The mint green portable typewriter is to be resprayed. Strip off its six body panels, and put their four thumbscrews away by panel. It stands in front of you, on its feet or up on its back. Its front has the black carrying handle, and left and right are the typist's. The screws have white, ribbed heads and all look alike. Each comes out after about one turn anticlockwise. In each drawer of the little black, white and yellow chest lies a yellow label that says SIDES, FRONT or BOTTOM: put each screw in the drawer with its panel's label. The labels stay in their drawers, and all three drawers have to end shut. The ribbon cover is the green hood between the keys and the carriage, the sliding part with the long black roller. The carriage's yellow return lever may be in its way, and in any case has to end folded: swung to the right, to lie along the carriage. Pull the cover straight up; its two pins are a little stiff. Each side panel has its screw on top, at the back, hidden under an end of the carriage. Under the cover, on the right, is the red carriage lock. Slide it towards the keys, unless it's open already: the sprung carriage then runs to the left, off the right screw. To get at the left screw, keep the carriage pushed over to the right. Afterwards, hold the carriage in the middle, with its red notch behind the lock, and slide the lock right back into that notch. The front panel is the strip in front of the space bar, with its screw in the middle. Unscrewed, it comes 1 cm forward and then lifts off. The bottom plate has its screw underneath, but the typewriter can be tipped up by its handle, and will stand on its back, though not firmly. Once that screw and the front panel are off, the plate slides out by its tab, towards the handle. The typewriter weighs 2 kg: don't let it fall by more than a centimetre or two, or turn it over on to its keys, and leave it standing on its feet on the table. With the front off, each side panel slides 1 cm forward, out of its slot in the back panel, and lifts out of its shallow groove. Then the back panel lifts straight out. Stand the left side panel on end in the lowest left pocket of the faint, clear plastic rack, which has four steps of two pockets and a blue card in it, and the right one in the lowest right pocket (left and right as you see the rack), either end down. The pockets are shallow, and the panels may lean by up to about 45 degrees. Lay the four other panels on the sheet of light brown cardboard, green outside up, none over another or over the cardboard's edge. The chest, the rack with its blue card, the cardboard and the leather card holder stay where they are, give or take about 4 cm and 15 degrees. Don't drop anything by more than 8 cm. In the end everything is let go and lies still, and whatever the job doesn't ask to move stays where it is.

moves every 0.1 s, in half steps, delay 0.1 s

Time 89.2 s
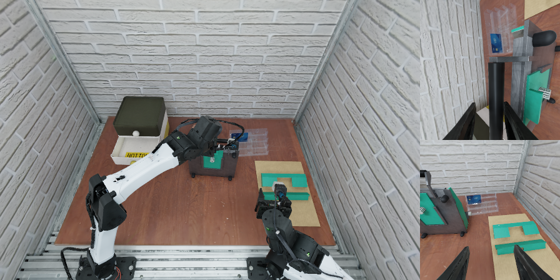C552 R554679330511527596599501489060 L504664379532563571494576436041

L484474455
L486476459501502497500
L484482460
L485496461502500503500
L488502462508498504500
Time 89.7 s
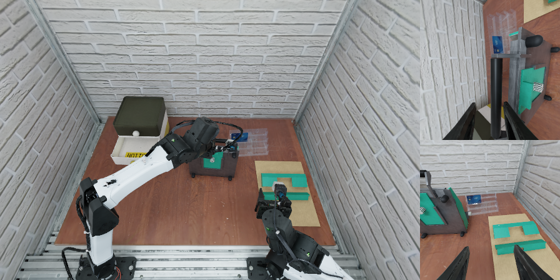C552 R554679330511527596599501489060 L503660374534560572495578437041

L489508464510498508500
L491506465513498508500
L492500464521498510500
L492502460528498512500
L493530459545494523500
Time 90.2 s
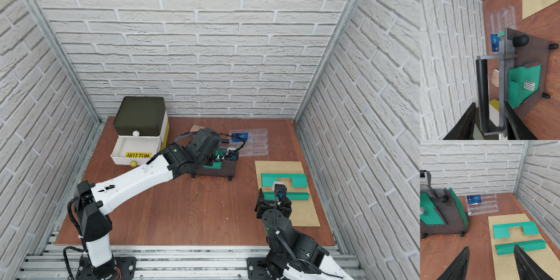C552 R554679330511527596599501489060 L503663369530556577492582443041

L493554466560490531500
L492570474566486535495
L493564486569484533495
L495540496566482525500
L496540498562482523500
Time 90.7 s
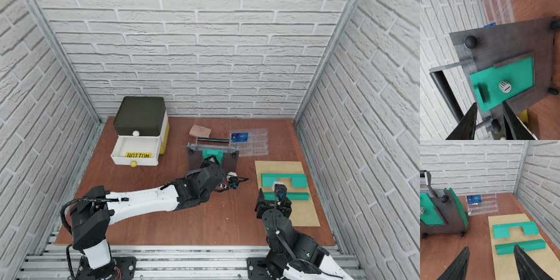C552 R554679330511527596599501489060 L503679362519534592474592472037

L495542493556484522500
L492542488552486522500
L492518488537490515500
L490496490525494507500
L490476490514496500500
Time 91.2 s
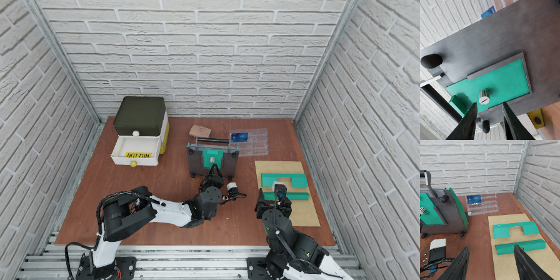C552 R554679330511527596599501489060 L504691362509507599460592497037

L493484490507498500500
L495502489
L498510490498502508500
L498514490497504507500
L498510494497502507500
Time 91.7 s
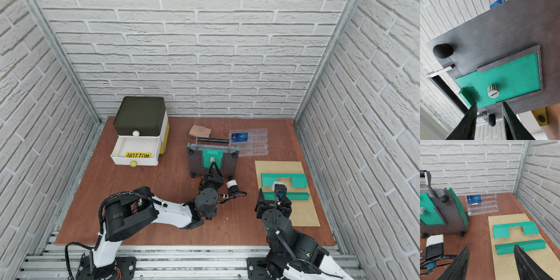C552 R554679330511527596599501489060 L503687361507501600462593502037

L501504497
hold
hold
L501498512501504497500
L499498523502504496500
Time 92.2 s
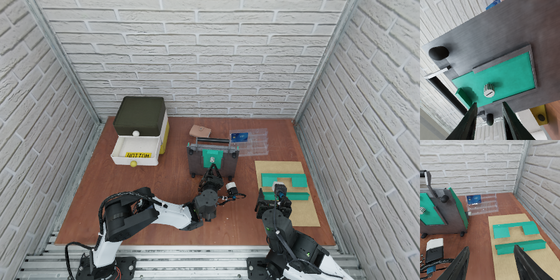C552 R554679330511527596599501489060 L503688361508502600460592501037

L499496523501504494500
L499496527503502493500
L500496532503500493500
L500496532503500493500
L503496532503500493500
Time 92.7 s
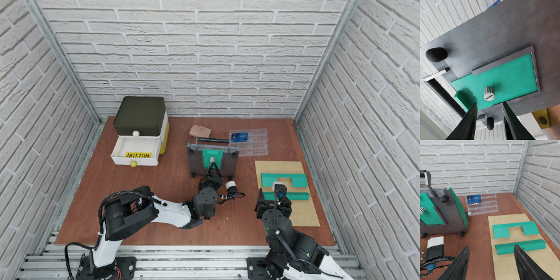C552 R554679330511527596599501489060 L503688363510502600460592502037

L506498533503500493500
L507500531503500493500
L508504529503500493500
L507506527
L504506524
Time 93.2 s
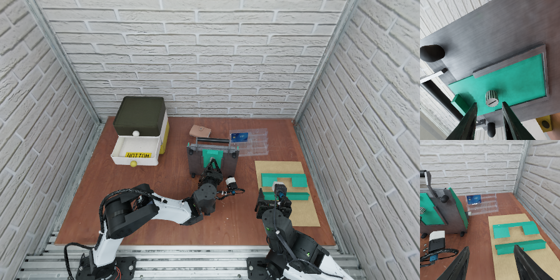C552 R554679330511527596599501489060 L503688366510501600462592502037

L505502521
L504502519
L504502517
L504504517
L504504517
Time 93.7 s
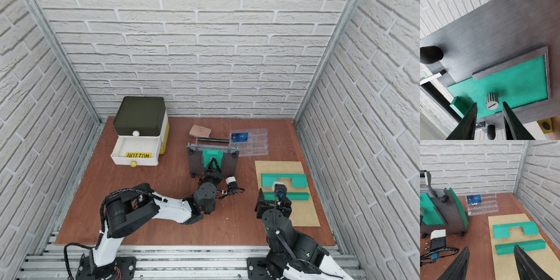C552 R554679330511527596599501489060 L503688367510501600462593503037

L502504513
L500500507
hold
hold
hold
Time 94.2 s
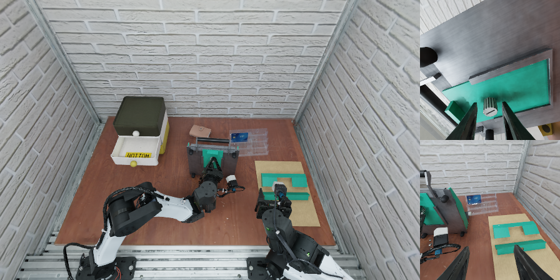C552 R554679330511527596599501489060 L504688369510500600463593503037

hold
hold
hold
L500502500501500502472
L500502500501500502472
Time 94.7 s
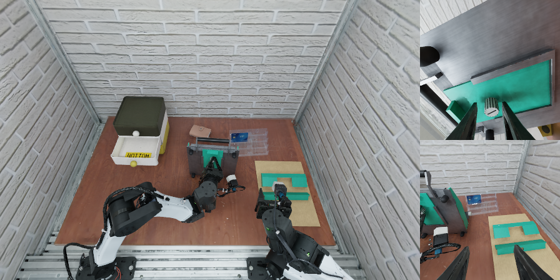C552 R554679330511527596599501489060 L504688369510500600464593503029

L500502500499500503487
L502500499499502503492
L502500499499502503492
L500500500499502503492
L502500499495502457490
L502500499490502412490
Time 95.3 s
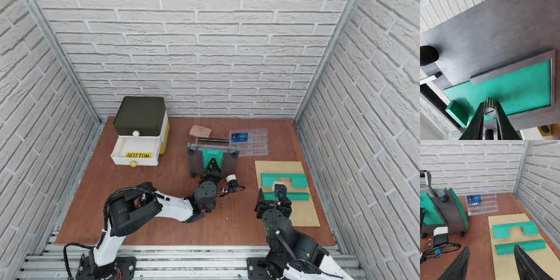C552 R554679330511527596599501489060 L504688369509500600466594503018

L502500499487504373490
L502500499485504355490
L501502497484504343490
L501502497483504339490
L501502497484504336490
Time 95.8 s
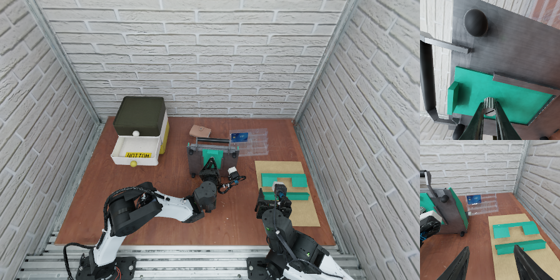C552 R554679330511527596599501489060 L503688369509499600537593497018

L501502497483504334490
L502502496483506334490
L502502496483506334490
L502502496483506334490
L502502496483506334490
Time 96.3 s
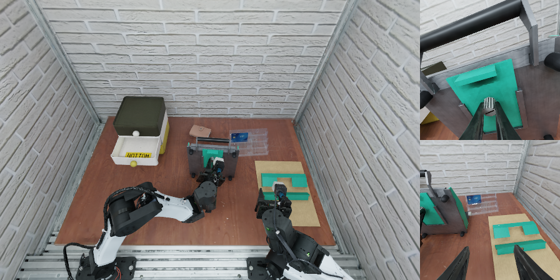C552 R554679330511527596599501489060 L503688369509499600598520492018

L502502496484506336490
L502502496484506336490
L502502496484506336490
L504502495484506336490
L504502495484506336490
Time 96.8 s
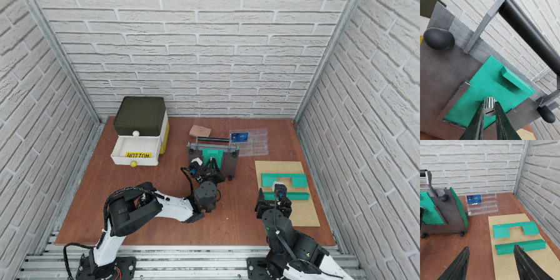C552 R554679330511527596599501489060 L503688369508499600570429493018

L502500496484506336490
L502500496488506381490
L504500495493504427490
L502500496497504463490
L502500496497504482490
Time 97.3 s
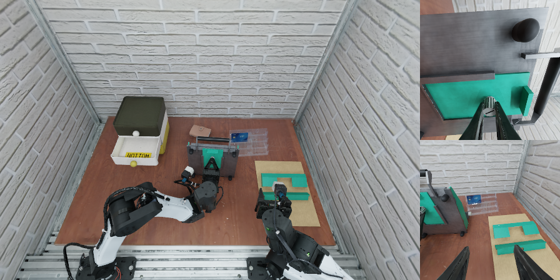C552 R554679330511527596599501489060 L503688369508499600503400499018

L502500496499504491519
L502500496499504496519
L501502494499502498514
L497502495
L493502497
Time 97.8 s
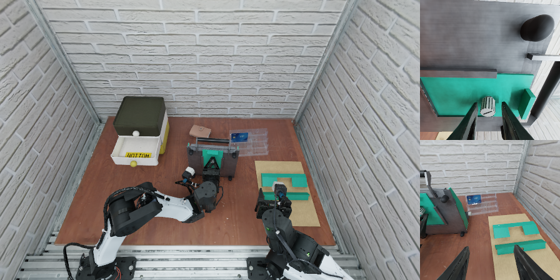C552 R554679330511527596599501489060 L504688368510499599495400499035

L493502497
L493502497504498548500
L496500498509496594500
L496496498512496630500
L497494499516496650500
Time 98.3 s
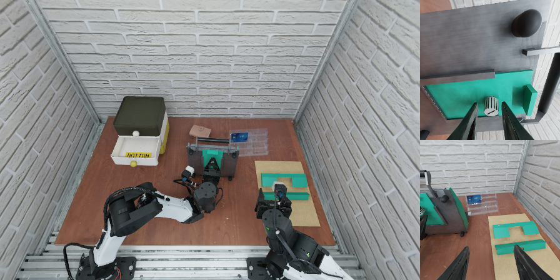C552 R554679330511527596599501489060 L504689368510499599518402498035

L497494499517496658500
L498494501516496664500
L497494499517496666500
L498494501517496666500
L498494501517496668500
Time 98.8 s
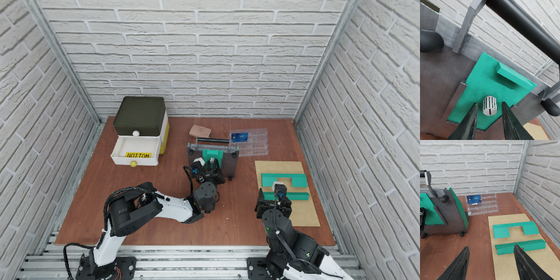C552 R554679330511527596599501489060 L503689368511500599588454490035

L498492501517496668500
L498494501517496668500
L498492501518496667500
L498492501518496667500
L499492498517496666500
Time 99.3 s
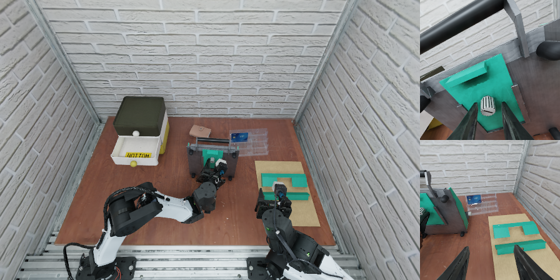C552 R554679330511527596599501489060 L503689368511500599586550490035

L499492498517496666500
L498492501517496666500
L498492501513496620500
L498492501508498575500
L498490501506498537500
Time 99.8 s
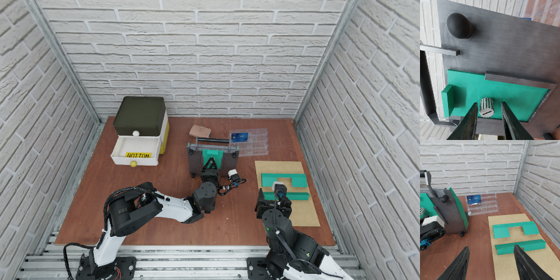C552 R554679330511527596599501489060 L504689368511501599515599498035

L498490501503498518500
L498488501503498508500
L500490500
L498488501
L498490501
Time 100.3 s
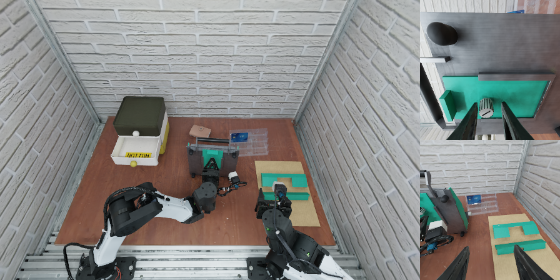C552 R554679330511527596599501489060 L504690368511501599501600499035

L498490501
L500490500
L500490500
L500490500
L500490500
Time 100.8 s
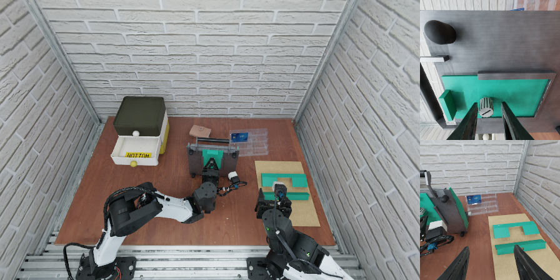C552 R554679330511527596599501489060 L503689368510501600501600499035

L501490502
L501490502
L503494501
L503494501
L503496501
hold
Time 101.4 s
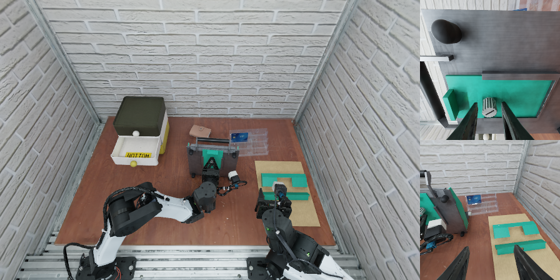C552 R554679330511527596599501489060 L503688368510500600502600500035

hold
hold
hold
L500502500500500500473
L500502500500500500473
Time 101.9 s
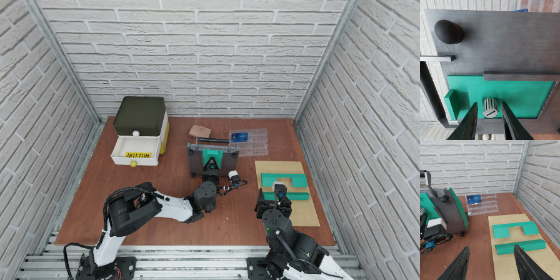C552 R554679330511527596599501489060 L503688368510500600503600500029

L500502500500500500487
L500502500500500500492
L500502500500500500492
L500502500500500500492
L500502500495502455490
L499502498490502412490
L499502498487502375490
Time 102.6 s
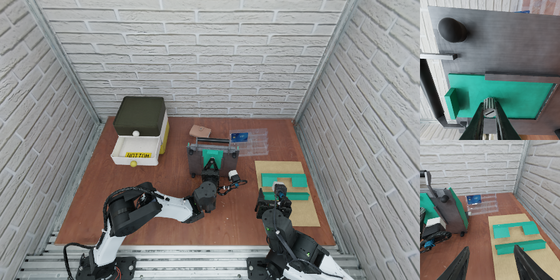C552 R554679330511527596599501489060 L503688368510500600512599499018

L501502497486502357490
L499502498483504346490
L499502498484504340490
L499502498483504339490
L499502496483504339490
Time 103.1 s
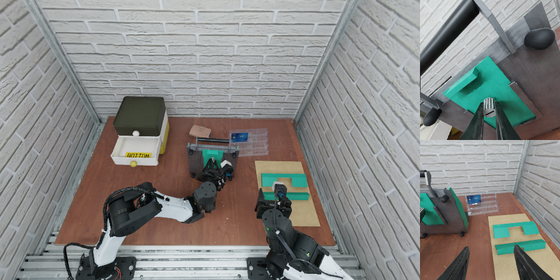C552 R554679330511527596599501489060 L503688368510499600583555492018

L499502496483504339490
L501502497483504339490
L499504498483504339490
L499504498483504339490
L501502497483504339490
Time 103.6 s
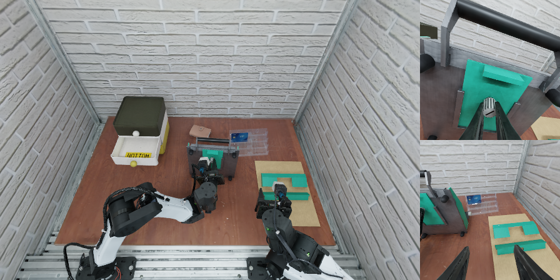C552 R554679330511527596599501489060 L503688368509499600591460492018

L502504496484506340490
L502504496484506340490
L501502497484506340490
L502502496484506340490
L502502496484506340490
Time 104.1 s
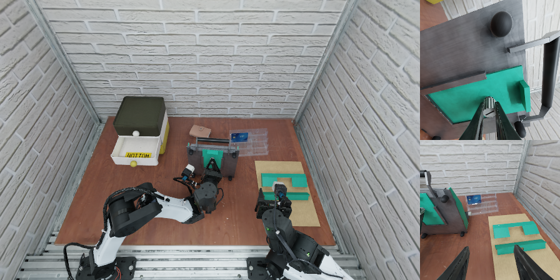C552 R554679330511527596599501489060 L503688368508499600517402498018

L502502496488506384490
L502502496493506430490
L502502474496506469490
L499504452496506488490
L495504457
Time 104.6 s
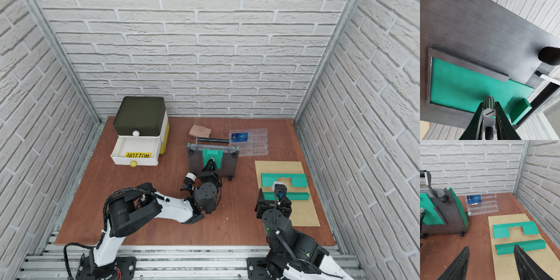C552 R554679330511527596599501489060 L503688367508500600460408503018

L497504468
L495508486
L491520494497498509490
L494522495496498512490
L498516497497500509490
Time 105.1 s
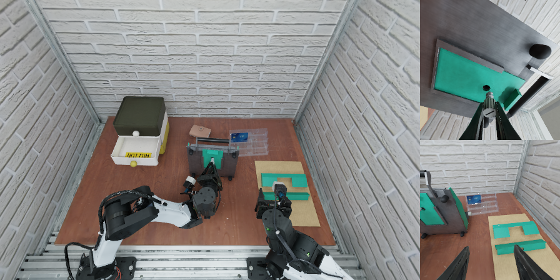C552 R554679330511527596599501489060 L503687363509499600456410503018

L501512497498500508490
L501510497498502508490
L503508498499502506490
L503506498
L504502499
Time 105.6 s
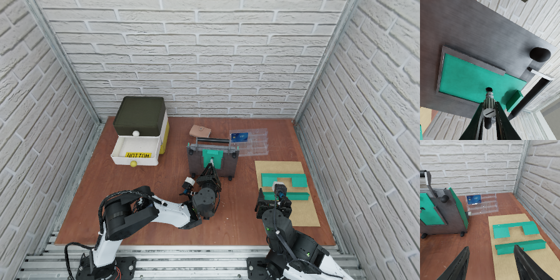C552 R554679330511527596599501489060 L502689362509500600459409504018

hold
hold
hold
L464500486
L425500472498500501490
L413482480493500507490
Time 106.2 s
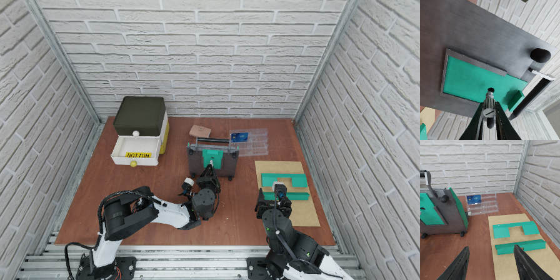C552 R554679330511527596599501489060 L500691361510502600462408505018

L427448500490500510490
L451442514488500508490
L459468518486500515490
L470504513484500519490
L479520512484500519490
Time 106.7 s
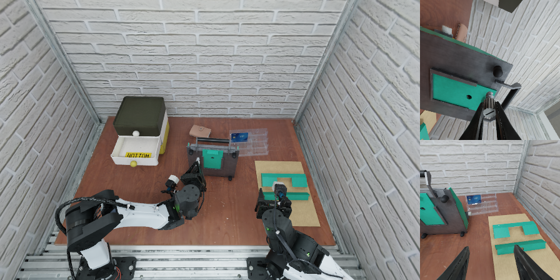C552 R554679330511527596599501489060 L488680359510506599467406509018

L482512510487500514490
L481498511490500507490
L473492517489498505490
L463492521489498505490
L458494524486498505490
